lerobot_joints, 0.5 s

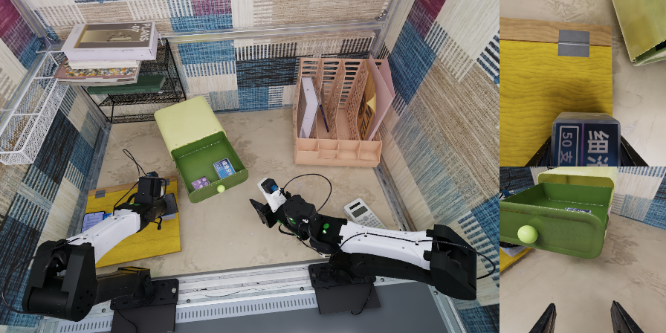R joints 59 51 18 13 20 6, 215 -70 173, 75 58 -32, 61 -79 1, 50. L joints -13 73 29 -13 -6 -20, 285 254 48, 53 -2 -85, 11 -99 10, 54. Camera -150 -21 901, 55 -3 -84, -10 -100 -2
{"right_j1.pos": 58.7, "right_j2.pos": 51.1, "right_j3.pos": 18.4, "right_j4.pos": 13.5, "right_j5.pos": 19.9, "right_j6.pos": 5.8, "right_grip.pos": 55, "left_j1.pos": -13.3, "left_j2.pos": 72.8, "left_j3.pos": 29.0, "left_j4.pos": -13.4, "left_j5.pos": -6.5, "left_j6.pos": -19.8, "left_grip.pos": 59}

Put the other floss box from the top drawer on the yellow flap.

{"right_j1.pos": 58.7, "right_j2.pos": 51.1, "right_j3.pos": 18.4, "right_j4.pos": 13.5, "right_j5.pos": 19.9, "right_j6.pos": 5.8, "right_grip.pos": 56, "left_j1.pos": -13.6, "left_j2.pos": 72.8, "left_j3.pos": 29.3, "left_j4.pos": -14.0, "left_j5.pos": -7.6, "left_j6.pos": -20.7, "left_grip.pos": 80}
